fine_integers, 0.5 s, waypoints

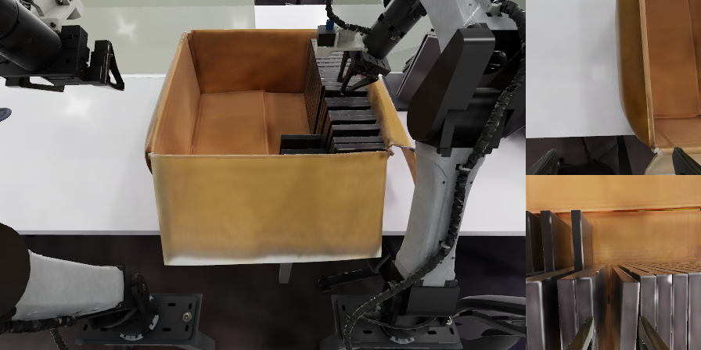R 424 -166 213, 7 40 -91, 100 -1 7, 37. L 275 274 318, 47 -2 -88, 0 -100 2, 93. Camera -80 -2 565, 59 2 -80, 1 -100 -1
42423,-16559,21308,-20116,-20276,-4988,3709,27455,27426,31847,30279,12,7500,9320

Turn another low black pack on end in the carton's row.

38022,-5449,19953,-20853,-21390,-2197,3832,27454,27426,31850,30279,11,7502,9320
